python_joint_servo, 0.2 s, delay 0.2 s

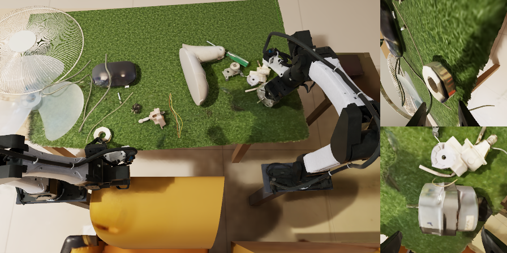R joints 6 87 62 -55 -7 -28, 290 -346 105, 17 14 -98, 58 -81 -2, 91. L joints -87 86 26 -38 -51 -3, 141 257 32, 77 13 -62, -62 1 -78, 36. Camera -168 -25 1036, 34 -2 -94, -5 -100 1
right.servo_j([0.111, 1.513, 1.077, -0.960, -0.117, -0.491])
right.gripper.move(0.091)
left.servo_j([-1.511, 1.500, 0.455, -0.670, -0.893, -0.059])
left.gripper.move(0.036)

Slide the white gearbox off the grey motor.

right.servo_j([0.102, 1.520, 1.114, -0.968, -0.120, -0.493])
right.gripper.move(0.092)
left.servo_j([-1.588, 1.490, 0.530, -0.795, -0.882, -0.227])
